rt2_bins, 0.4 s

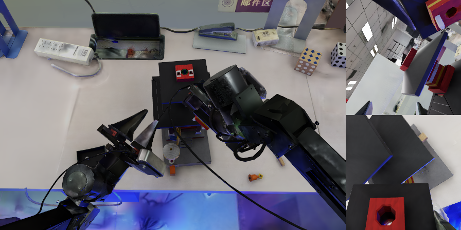R 323 -71 273, 52 25 -82, -48 -71 -52, 78. L 321 55 262, 77 -60 21, -13 -47 -87, 42. Camera 0 -2 862, 48 1 -88, -1 -100 -1

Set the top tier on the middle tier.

0 150 141 154 128 96 146 63 127 127 126 128 128 128 130
